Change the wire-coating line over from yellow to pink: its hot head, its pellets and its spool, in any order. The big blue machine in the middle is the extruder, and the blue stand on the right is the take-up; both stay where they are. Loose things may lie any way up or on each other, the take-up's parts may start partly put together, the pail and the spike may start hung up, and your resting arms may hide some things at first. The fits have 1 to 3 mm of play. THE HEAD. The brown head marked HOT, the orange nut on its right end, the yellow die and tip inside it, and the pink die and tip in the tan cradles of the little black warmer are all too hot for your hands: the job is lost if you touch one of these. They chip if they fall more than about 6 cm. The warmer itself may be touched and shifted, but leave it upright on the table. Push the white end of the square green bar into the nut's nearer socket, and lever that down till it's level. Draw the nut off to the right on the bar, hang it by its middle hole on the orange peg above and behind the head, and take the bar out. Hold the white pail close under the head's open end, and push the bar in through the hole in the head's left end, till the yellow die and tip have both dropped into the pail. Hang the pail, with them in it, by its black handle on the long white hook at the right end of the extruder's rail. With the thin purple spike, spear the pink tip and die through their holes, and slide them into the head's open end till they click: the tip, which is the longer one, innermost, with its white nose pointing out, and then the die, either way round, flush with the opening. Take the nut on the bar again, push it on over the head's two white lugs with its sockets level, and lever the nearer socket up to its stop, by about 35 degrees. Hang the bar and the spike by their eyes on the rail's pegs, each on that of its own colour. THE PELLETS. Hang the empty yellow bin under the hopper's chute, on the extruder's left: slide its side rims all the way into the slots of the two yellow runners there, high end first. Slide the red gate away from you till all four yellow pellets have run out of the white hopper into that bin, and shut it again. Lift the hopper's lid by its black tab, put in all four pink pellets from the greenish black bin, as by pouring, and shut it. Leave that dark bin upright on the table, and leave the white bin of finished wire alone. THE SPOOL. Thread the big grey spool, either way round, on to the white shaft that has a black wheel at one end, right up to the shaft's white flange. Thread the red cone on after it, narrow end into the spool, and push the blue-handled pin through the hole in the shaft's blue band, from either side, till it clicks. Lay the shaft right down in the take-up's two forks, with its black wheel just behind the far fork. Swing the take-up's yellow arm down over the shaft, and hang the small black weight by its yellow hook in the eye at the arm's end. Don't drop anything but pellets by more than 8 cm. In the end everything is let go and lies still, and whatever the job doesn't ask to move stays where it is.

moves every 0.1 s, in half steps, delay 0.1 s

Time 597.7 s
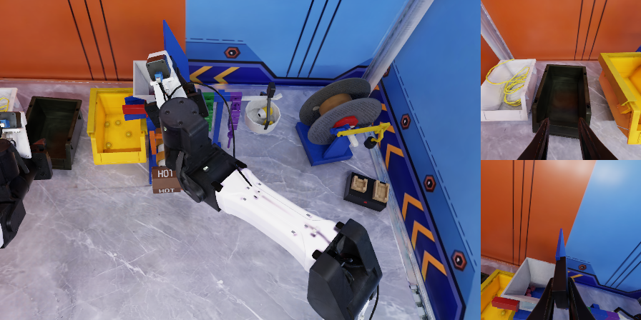C559 R487626371485503599593467515017 L414675358489544589599502511036

R465488490512502450500
R467488492513504451500
R467488492515504453500
R469486492515504456500
